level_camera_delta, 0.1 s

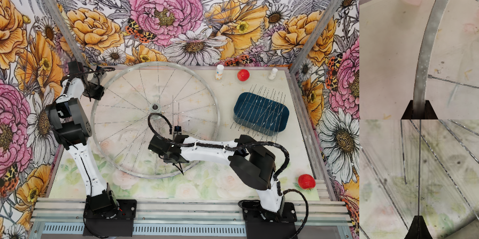R -16 888 344, 0 93 36, 100 1 -3, 1. L -391 860 654, 13 88 46, 93 5 -37, 13. Camera 928, 0 86 51, 100 1 0

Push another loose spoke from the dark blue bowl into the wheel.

R498498527506498501499 L500500500500500500495
